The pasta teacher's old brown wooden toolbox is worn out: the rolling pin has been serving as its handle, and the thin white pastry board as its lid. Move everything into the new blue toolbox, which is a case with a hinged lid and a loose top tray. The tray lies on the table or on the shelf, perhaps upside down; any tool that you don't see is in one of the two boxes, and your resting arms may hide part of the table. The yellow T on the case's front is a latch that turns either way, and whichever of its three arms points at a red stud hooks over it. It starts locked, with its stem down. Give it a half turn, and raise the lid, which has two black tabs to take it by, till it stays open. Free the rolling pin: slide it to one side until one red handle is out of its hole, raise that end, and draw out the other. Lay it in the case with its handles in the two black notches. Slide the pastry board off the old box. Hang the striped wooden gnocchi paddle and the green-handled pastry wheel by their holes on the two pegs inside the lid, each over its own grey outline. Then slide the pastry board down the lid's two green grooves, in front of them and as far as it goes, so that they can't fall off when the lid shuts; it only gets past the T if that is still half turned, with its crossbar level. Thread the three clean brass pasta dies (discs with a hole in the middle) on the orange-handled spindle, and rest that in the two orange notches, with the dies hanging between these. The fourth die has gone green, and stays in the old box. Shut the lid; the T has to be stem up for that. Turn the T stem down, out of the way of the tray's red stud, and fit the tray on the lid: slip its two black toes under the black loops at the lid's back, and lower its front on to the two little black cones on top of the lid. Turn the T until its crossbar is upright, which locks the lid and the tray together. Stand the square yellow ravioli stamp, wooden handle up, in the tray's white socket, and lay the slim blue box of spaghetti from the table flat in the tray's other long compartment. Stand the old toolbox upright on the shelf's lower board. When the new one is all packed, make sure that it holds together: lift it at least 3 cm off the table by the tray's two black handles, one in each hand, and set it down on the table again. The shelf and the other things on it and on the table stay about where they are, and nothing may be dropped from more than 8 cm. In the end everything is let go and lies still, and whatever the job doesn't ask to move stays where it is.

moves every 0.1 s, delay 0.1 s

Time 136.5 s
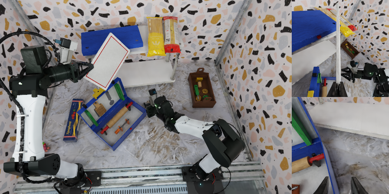C557 R505706376453552572587513547034 L449625369574532559567461437005

R538490510490504499500
R537485512491504500500
R537484512492504499500
R538485512492503498500
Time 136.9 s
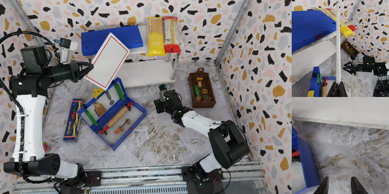C557 R519708380461563568591516537034 L449625369574532559567461437005

R524485507496501499500
R524488506495500498500
R528491507493501498500
R535490511492502497500
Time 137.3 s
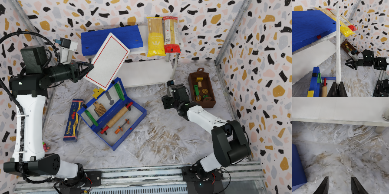C557 R530708384467570563594516531034 L449625369574532559567461437005

R541493514490504496500
R540500510488503496500
R539503507487502496500
R540502506487502496500
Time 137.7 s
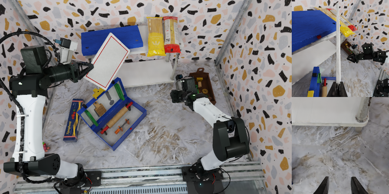C557 R543707390475576559596515522034 L449625369574532559567461437005

R540501507487502496500
R539500507487503496500
R539500506487503496500
R540501505486503496500
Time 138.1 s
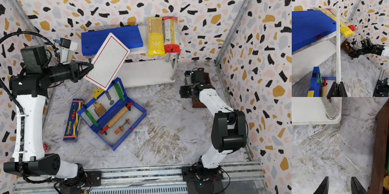C557 R557709395482584551598512514034 L449625369574532559567461437005

R541501505486503496500
R542501506486504496500
R540501505487504496500
R536500504488503496500
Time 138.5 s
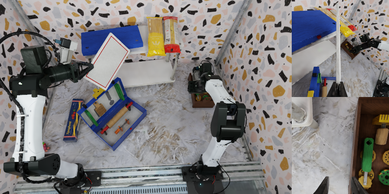C557 R571711401488590541599510507034 L449625369574532559567461437005

R525499499491502497500
R519500499493501497500
R516501500494501497500
R516501505496501497500
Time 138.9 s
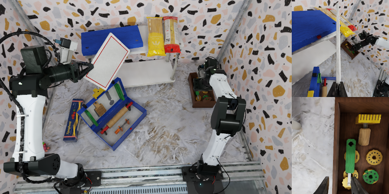C557 R579712403492594534600507503034 L449625369574532559567461437005

R516501505497501498500
R513499502497501498500
R509499502
R505500502
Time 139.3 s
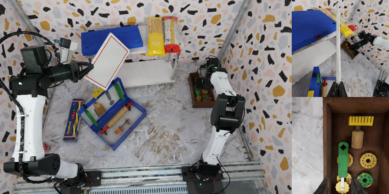C557 R582714405494595532600506501034 L449625369574532559567461437005

R503502502
R503503503
R502503504
R502500504
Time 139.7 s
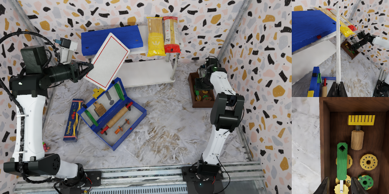C557 R582716405494595530600506501034 L449625369574532559567461437005

R502497504
R502496503
R502495502
R502496502
R502496502
R502496502
R501496502
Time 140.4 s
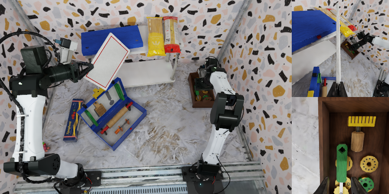C557 R583716406494595531600506501034 L449625369574532559567461437005

R501498500
hold
R500501498
R500501498
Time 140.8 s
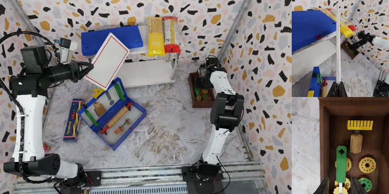C557 R583716407495595531600505501034 L449625369574532559567461437005

hold
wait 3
R501506504501500500500
R502512507502500500500
R502517508
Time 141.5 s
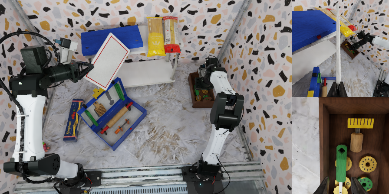C557 R583717407495595531600505501034 L449625369574532559567461437005

R502518507501501500500
R502516504
R501514503
R501512502
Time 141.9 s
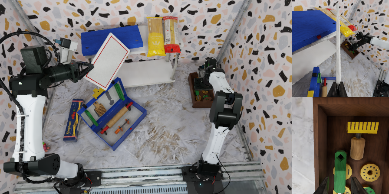C557 R583721409495595531600505501034 L449625369574532559567461437005

R500511501
R500513500
R500514500499501501500
R499514500
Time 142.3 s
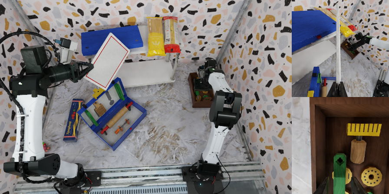C557 R583722410495595532600505501034 L449625369574532559567461437005

R499511499
R500507499
R500505499
R500505499
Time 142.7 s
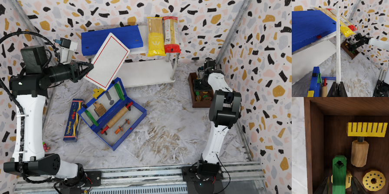C557 R583724410495595531600505501034 L449625369574532559567461437005

R500505498
R500505498
R500504498
R500502499
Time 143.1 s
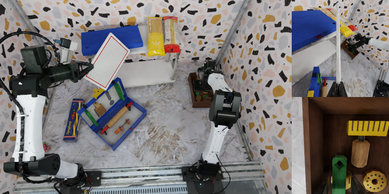C557 R583726409495595531600505501034 L449625369574532559567461437005

hold
hold
hold
hold
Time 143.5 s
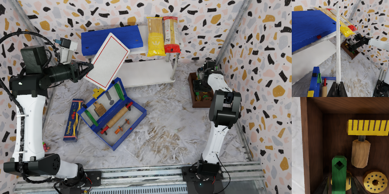C557 R583726410495595531600505501034 L449625369574532559567461437005

R500500500500500500465
R499499500499500500465
R499500499499500500481
R499500498499499500481
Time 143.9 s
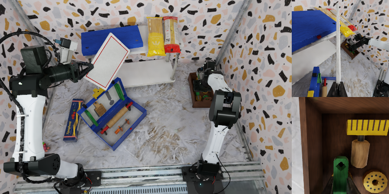C557 R583726410495595531600505501020 L449625369574532559567461437005

R498494497498499501481
R498489495
R498482494497499501490
R498476495
R498463501501499501490
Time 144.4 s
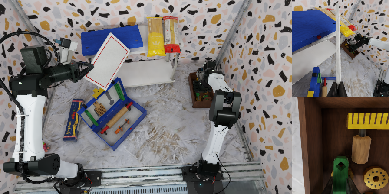C557 R583725408495596528600505500020 L449625369574532559567461437005

R498454506503499501490
R485449511511497502490
R472450514517495504490
R458459506518492507490
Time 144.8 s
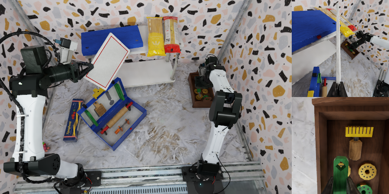C557 R583717410495595531600506500020 L449625369574532559567461437005

R448461504520490508490
R444463504521489509490
R459467507518492507490
R461466508519492507490
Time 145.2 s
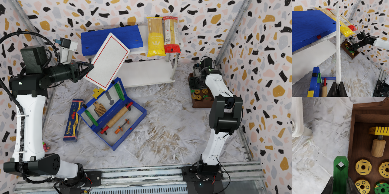C557 R570712407486591540599511509020 L449625369574532559567461437005

R459466507521492507490
R451465502522491508490
R458464505519492507490
R459460507521492507490
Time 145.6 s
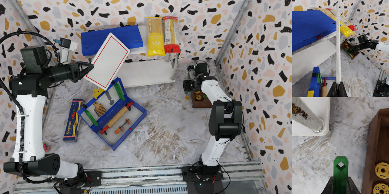C557 R557710404477584549597515518020 L449625369574532559567461437005

R459460506522493507490
R453462500523492507490
R447461498524491508490
R447460497524491508490
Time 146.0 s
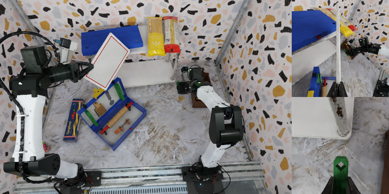C557 R548707402472577557595517524020 L449625369574532559567461437005

R450460496523491508490
R464462501520493507490
R465462500520494507490
R462464497520493507490
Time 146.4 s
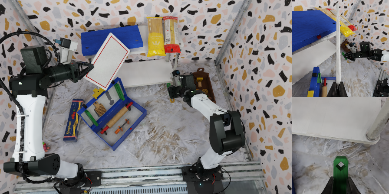C557 R534704398462566565592518535020 L449625369574532559567461437005

R455465492521492507490
R463465496518493506490
R465461498520495507490
R464459498522495508490
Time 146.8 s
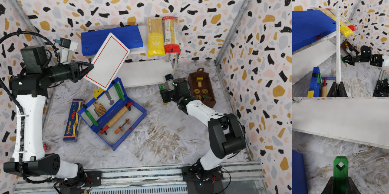C557 R524703393454560566588519544020 L449625369574532559567461437005

R464460495522495508490
R457459493523494508490
R457456493524494509490
R468458497521496508490
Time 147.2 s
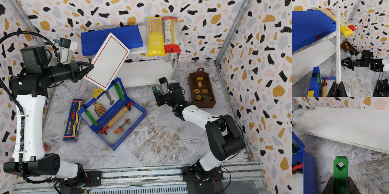C557 R513701389448550569584517551019 L449625369574532559567461437005

R466458496521496509490
R464459495522496510490
R469464495519497509490
R464468492519495509490
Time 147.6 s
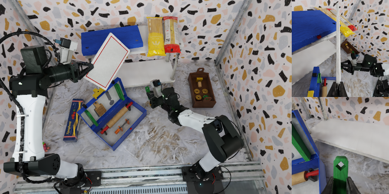C557 R503696385441536572580514558019 L449625369574532559567461437005

R464471493519496509490
R469474494517497508490
R464473491518496508490
R463470490519496509490
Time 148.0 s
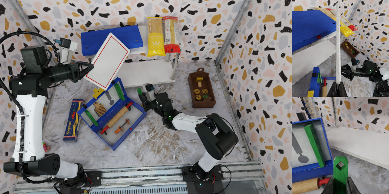C557 R493694381435525572576512564019 L449625369574532559567461437005

R469471492517497508490
R466472490518496508490
R464469491520496509490
R461469490520496509490
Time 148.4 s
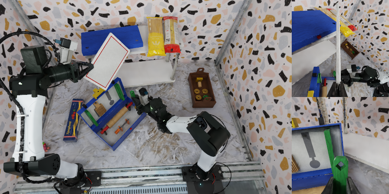C557 R482694376431514571572509569019 L449625369574532559567461437005

R455467488521495510490
R456462490521495511490
R464461493520496511490
R469468496517497509490
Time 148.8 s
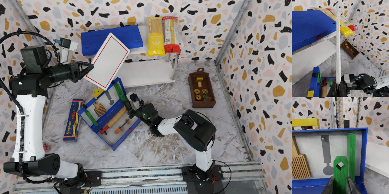C557 R468694372425503566566504575019 L449625369574532559567461437005

R473473498514498508490
R477476499511499507490
R481480501509499506490
R484481504508500505490
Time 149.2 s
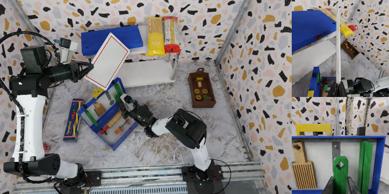C557 R463693371424497565565502576019 L449625369574532559567461437005

R486482507507500504490
R487484505506500504490
R488484504506500504490
R488486504505500503490
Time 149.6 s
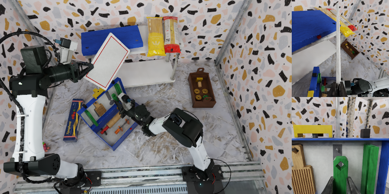C557 R460693373424495565565502576019 L449625369574532559567461437005

R488486505505500503490
R488486505505500503490
R490487504505500503490
R492488502505500502490
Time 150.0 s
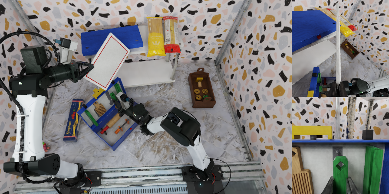C557 R457693375424494565565502576019 L449625369574532559567461437005

R494488500504500502490
R494485500505500502490
R494485500505500503490
R494485500505500502490
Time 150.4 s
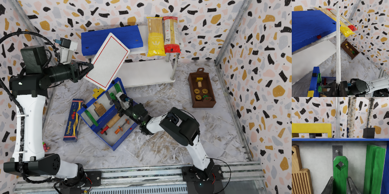C557 R457694375424494565565502576019 L449625369574532559567461437005

R495487499504500502490
R497491498503500502490
R499494498
R500495499
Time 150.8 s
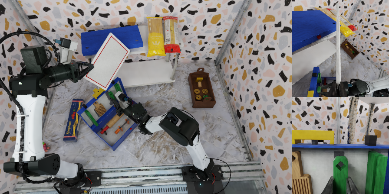C557 R456691375424492564564500576019 L449625369574532559567461437005

R500497500
hold
hold
hold
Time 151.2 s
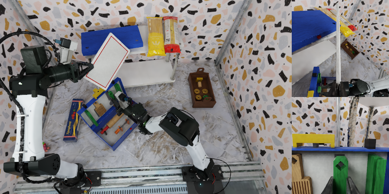C557 R456690375424490564565500576020 L449625369574532559567461437005

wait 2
R499500500499498499490
R498499500498496498490
R498499500498496499490
R498500500498497499490
R499498499
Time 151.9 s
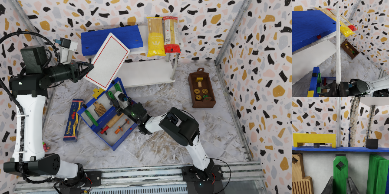C557 R455690375423491564564500577020 L449625369574532559567461437005

hold
hold
R500498499
R500497500
